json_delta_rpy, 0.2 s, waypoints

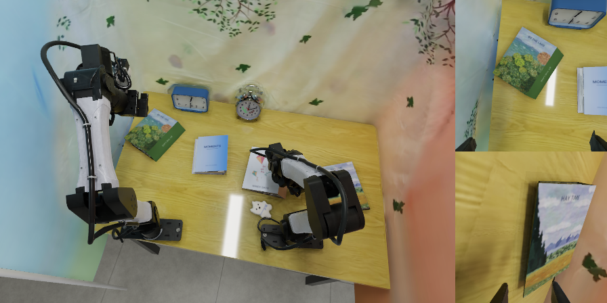R 174 -312 59, 14 -75 -64, 22 -61 76, 34. L 274 276 310, 45 1 -89, 1 -100 0, 92. Camera -199 -29 952, 48 2 -88, 5 -100 0

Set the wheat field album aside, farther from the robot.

{"right": {"position": {"x": -2.8, "y": -18.4, "z": -0.1}, "rotation": {"roll": -4.9, "pitch": -4.6, "yaw": -4.5}, "grip": 0.33}, "left": {"position": {"x": 0.1, "y": -0.1, "z": 0.2}}}
